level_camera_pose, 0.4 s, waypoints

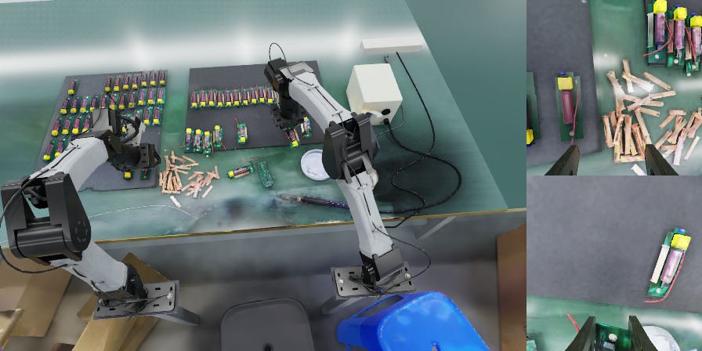R 73 795 622, 6 99 15, 95 -10 28, 29. L -348 782 483, 19 90 38, 98 -21 1, 57. Camera 870, -1 87 48, 100 1 0
R518699405506599515595490528029 L413695371519590538598479501057

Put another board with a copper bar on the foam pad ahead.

R530693414501597523597494522018 L424685371540584536591459494057
